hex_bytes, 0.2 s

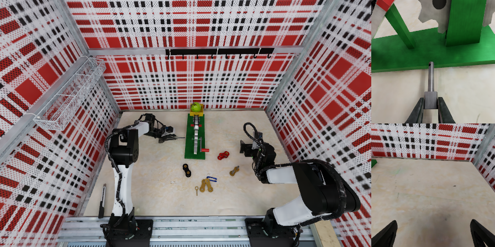R 363 707 447, 7 34 94, 100 -7 -5, 93. L -82 763 522, 86 50 8, -4 23 -97, 17. Camera 806, -1 77 64, 100 1 0

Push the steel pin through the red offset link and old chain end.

8008008008008008000008058017F9800800800F8B
